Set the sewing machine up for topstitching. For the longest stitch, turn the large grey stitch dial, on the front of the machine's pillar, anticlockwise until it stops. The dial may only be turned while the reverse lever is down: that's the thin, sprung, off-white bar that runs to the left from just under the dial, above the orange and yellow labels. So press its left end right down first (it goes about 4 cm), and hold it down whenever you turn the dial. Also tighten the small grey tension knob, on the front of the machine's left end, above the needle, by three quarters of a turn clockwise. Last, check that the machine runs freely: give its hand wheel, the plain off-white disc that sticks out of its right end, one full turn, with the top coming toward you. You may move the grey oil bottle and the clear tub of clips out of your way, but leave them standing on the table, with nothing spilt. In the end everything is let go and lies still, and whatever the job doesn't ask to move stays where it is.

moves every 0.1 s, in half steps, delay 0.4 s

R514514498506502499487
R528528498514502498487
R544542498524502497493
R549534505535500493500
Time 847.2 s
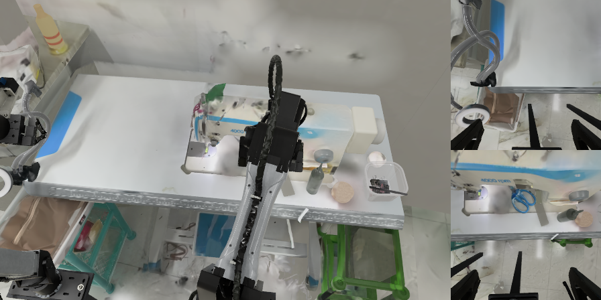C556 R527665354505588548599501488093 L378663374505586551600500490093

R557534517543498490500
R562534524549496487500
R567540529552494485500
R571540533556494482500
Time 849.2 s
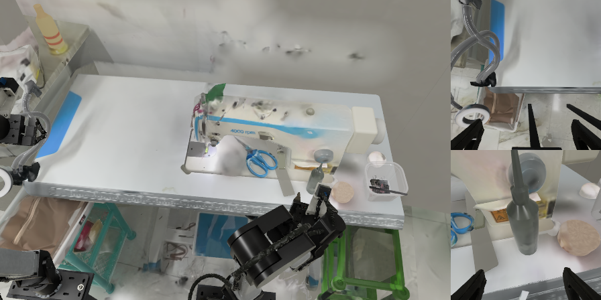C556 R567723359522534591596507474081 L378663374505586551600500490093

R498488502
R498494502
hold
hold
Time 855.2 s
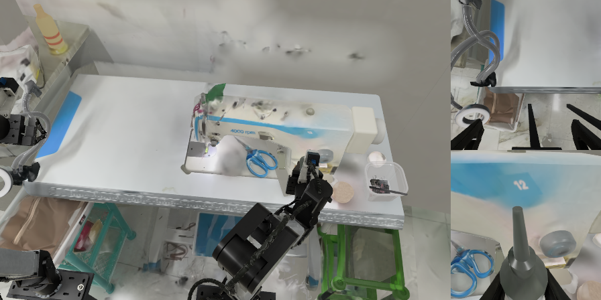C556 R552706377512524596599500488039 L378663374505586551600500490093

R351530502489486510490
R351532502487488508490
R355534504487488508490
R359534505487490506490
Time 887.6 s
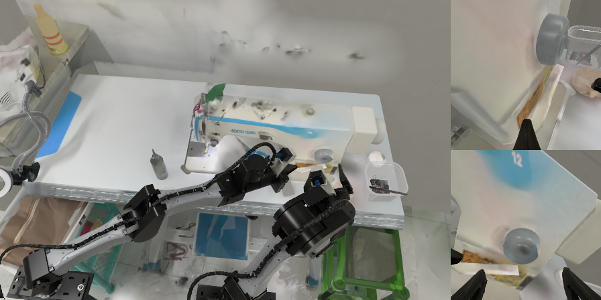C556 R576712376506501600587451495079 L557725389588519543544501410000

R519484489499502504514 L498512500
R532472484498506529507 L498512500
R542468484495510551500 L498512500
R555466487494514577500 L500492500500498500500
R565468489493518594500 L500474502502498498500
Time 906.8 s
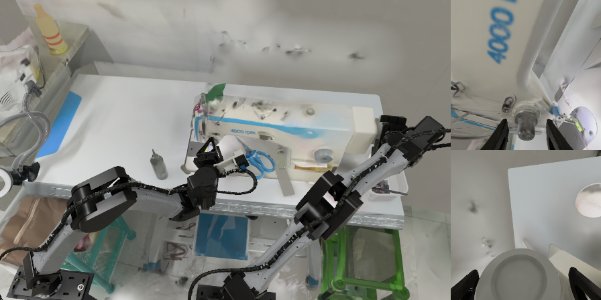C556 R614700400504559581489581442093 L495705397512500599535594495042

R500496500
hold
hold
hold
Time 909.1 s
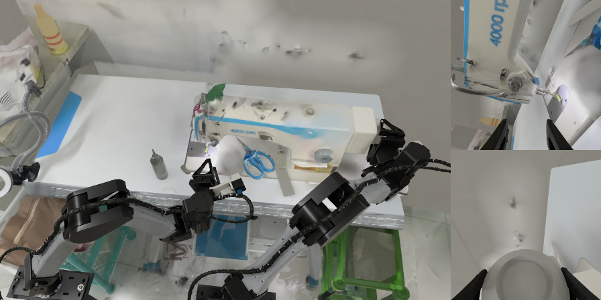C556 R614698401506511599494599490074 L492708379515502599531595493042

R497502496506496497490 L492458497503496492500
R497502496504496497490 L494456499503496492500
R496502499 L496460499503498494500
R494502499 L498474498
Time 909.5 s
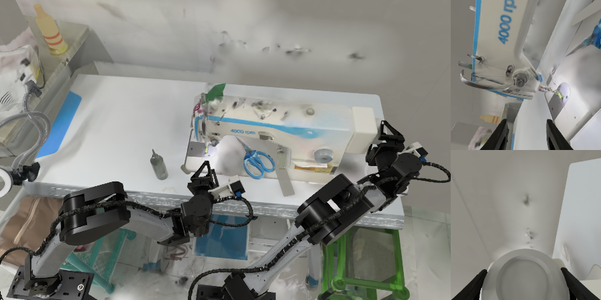C556 R614698401504500600495600500074 L491708378514502599532594494042

R494502499 L500492498
R496502499 L502504498
R496502499 L502506500
R496502499 L502506500
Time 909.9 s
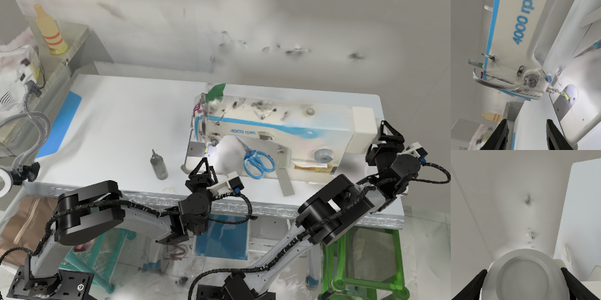C556 R614698401504499600495600502074 L490702378512500599537593496042

R496502499 L502506500
R496502499 L502506500
R496502499 L502506500
R496502499 L502506500
R496502499 L502506500
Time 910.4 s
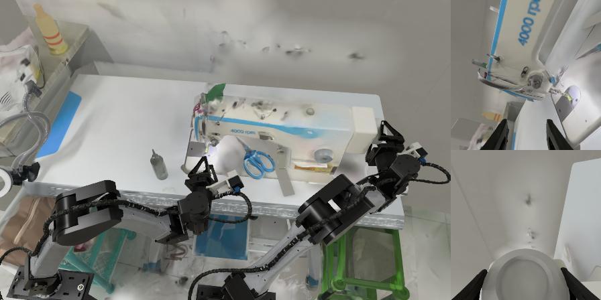C556 R614698401504498600495600502074 L490701377512500599537593496042

R496502499 L502506500
R496502499500496498520 L502506500
R496502499500496498520 L502506500
R500502500500500498514 L502506500
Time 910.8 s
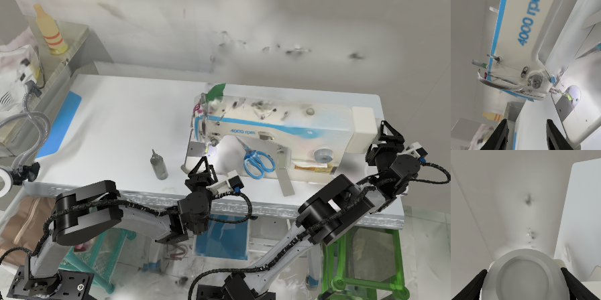C556 R614698401504498600495600502074 L490701377512500599536593496042

R508508503498506502500 L502506500
R513508504497510505500 L502506500
R514508502497510505500 L500506500
R530508500495508507500 L500506500
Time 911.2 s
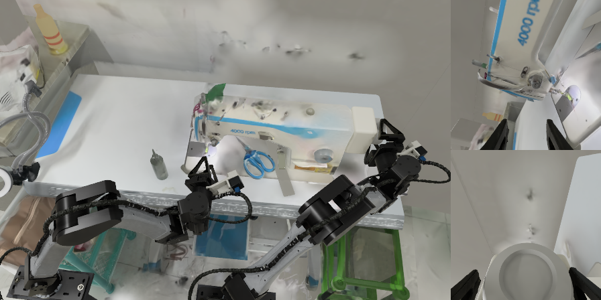C556 R612697401498497600498600503093 L490701377512500599536593496042

R546506498493508505500 L500504500
R550502495482508504500 L500506500
R545498488474508503500 L500504500
R532496482466508505500 L500504500
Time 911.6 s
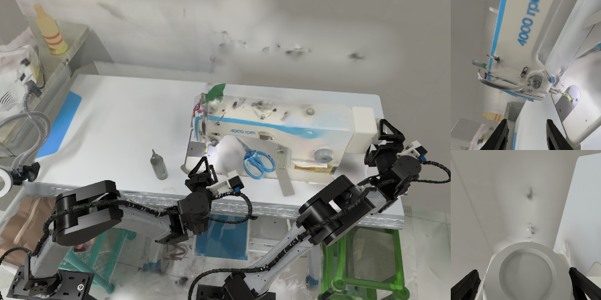C556 R612698401499498600498600502093 L490701377512500599536593496042

R518492481460506505500 L500504500
R506478483456506504500 L500504500
R500458482456504500500 L500504500
R494446483453504496500
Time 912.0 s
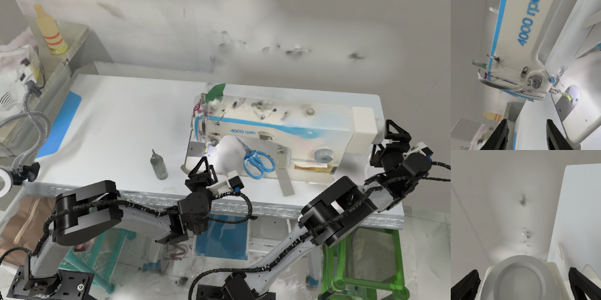C556 R618701400501508600495600492093 L490701377512500599536593496042

R486448484451504497500
R476464487452504501500
R461482495450504505500
R446508507455502508500
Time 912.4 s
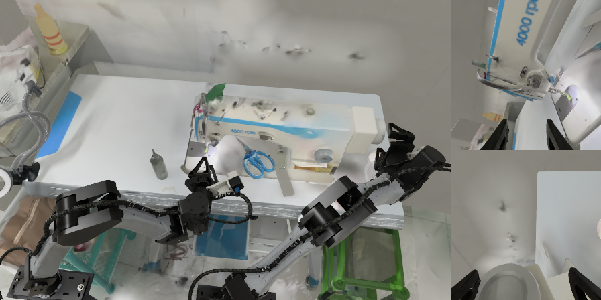C556 R621702399503529596491595471093 L490702377512500599536593496042

R439530514459502510500
R455544508469502510500
R466540503480502513500
R474524503487500510500
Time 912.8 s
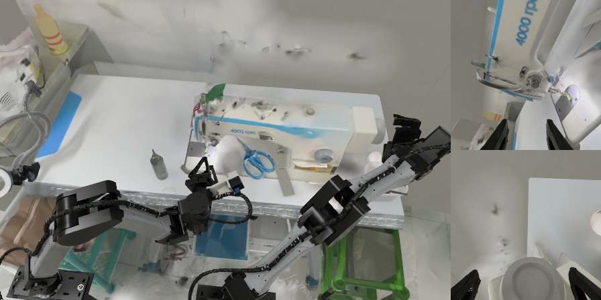C556 R619693399506546588495589454093 L490702377512500599536593496042

R490512497493502505500
R495508495494502503500
R497504496
R498504498496502503478
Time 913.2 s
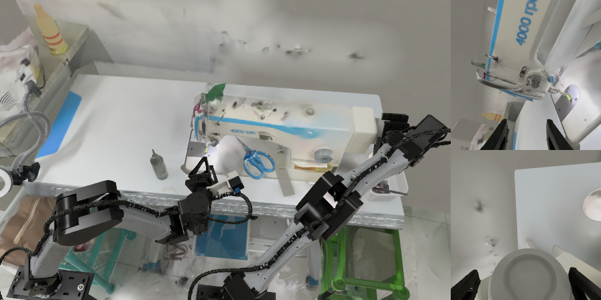C556 R614698401505556583492583444093 L490702377512500599536593496042

R498500498498500502478
R498498500500500500489
hold
hold
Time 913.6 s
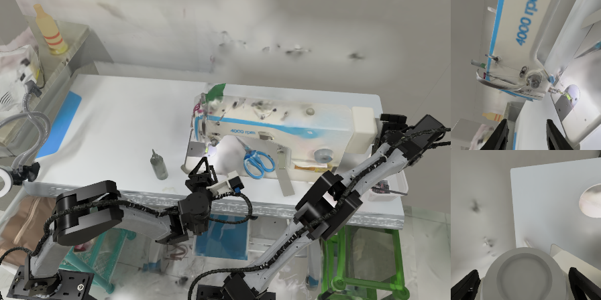C556 R613699400505558581490581442083 L490702377512500599536593496042

hold
R498500500514498500491
R498500500530498500491
R498498500548496498491
R498498502560496496490
R498496502566494495490
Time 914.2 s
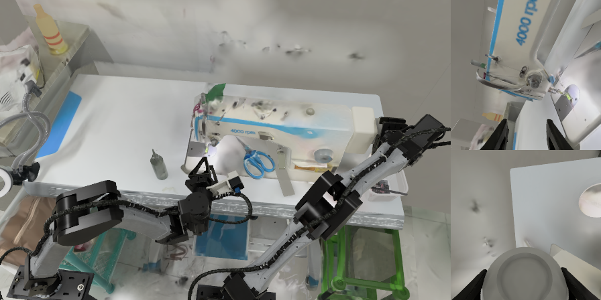C556 R613698401505557582491582443074 L490702377512500599536593496042

R497496505568492495490
R498496502566490495490
R498496502562490496490
R498498502546492496490
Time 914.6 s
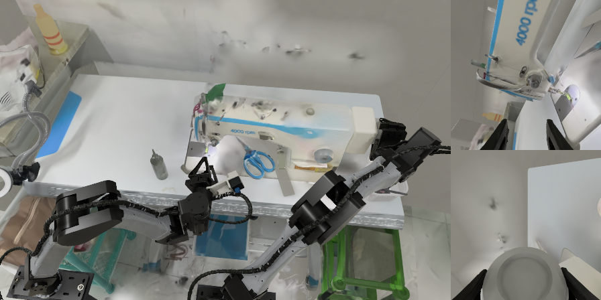C556 R613698401506533594493594467074 L490702377512500599536593496042

R500498500528498498490
R500500500514500500490
R500502500508502501490
hold
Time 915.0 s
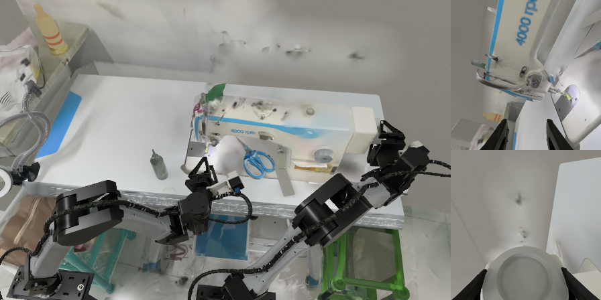C556 R613698401502505600496600496074 L490702377512500599536593496042

hold
hold
hold
hold
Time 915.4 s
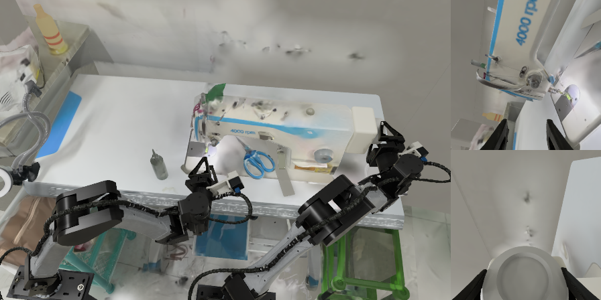C556 R613698401501500600497600500074 L490702377512500599536593496042

hold
hold
hold
R500502500498500500521
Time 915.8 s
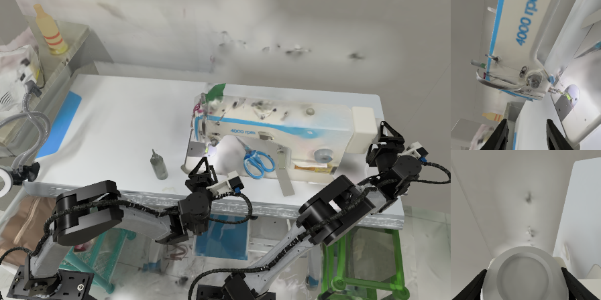C556 R613698401502498600497600502074 L490702377512500599536593496042

R500502500498500500521
R500500500498500500515
R498496500
R496494501
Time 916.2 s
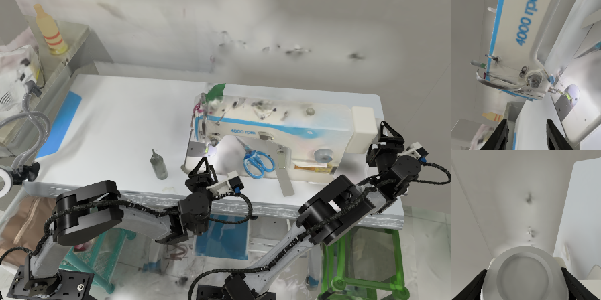C556 R614698401502498600497600502078 L490702377512500599536593496042

R496492501
R514490498497496496500
R532490496495498497500
R539488493486498498500
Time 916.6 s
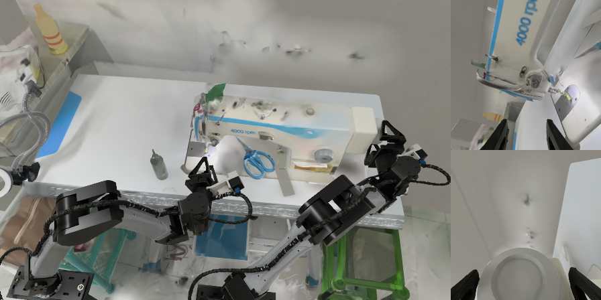C556 R614699401504499600495600501093 L490702377512500599536593496042

R537490487478500499500
R527498478468500500500
R517496474460500501500
R505482475458500500500
